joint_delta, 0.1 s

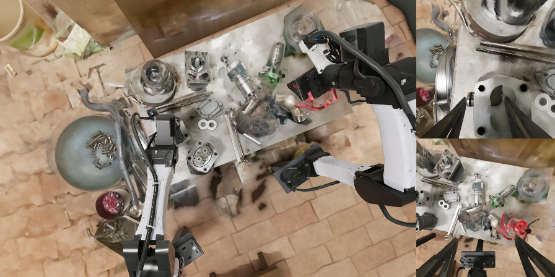R joints -13 77 99 -84 -6 -12, 279 -354 306, 48 0 -88, 1 -100 0, 92. L joints -34 115 87 -37 -11 -25, 415 68 77, 46 -8 -88, -12 -99 2, 61. Camera 216 14 894, 11 -8 -99, -56 -83 0

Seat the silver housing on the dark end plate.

L503502489494501503499
